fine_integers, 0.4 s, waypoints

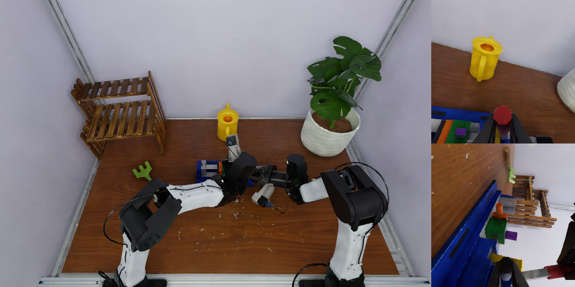R 377 -74 78, 31 92 -25, 1 26 97, 13. L 427 -33 165, 95 -12 -30, -2 -95 30, 16. Camera -108 43 882, 63 1 -78, 0 -100 -1
37716,-7415,7829,2937,22896,17523,1276,42650,-3337,16527,23344,2325,16716,1643

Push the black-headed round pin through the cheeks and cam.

38839,-7515,7868,2964,22870,17540,1056,42765,-3317,16807,23090,2546,16866,1344
